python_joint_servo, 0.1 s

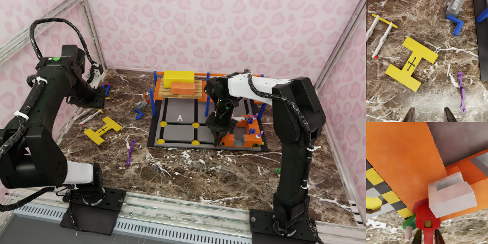R joints 36 110 84 -66 -6 55, 266 -89 76, -11 5 -99, -34 -94 0, 13. L joints 14 60 64 -67 6 12, 240 342 209, 42 0 -91, 0 -100 0, 30. Camera -278 -32 746, 67 10 -74, 15 -99 0
right.servo_j([0.628, 1.920, 1.466, -1.152, -0.102, 0.967])
right.gripper.move(0.013)
left.servo_j([0.249, 1.048, 1.120, -1.162, 0.107, 0.210])
left.gripper.move(0.030)

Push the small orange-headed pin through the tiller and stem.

right.servo_j([0.619, 1.902, 1.609, -1.310, -0.096, 0.968])
right.gripper.move(0.012)
left.gripper.move(0.029)
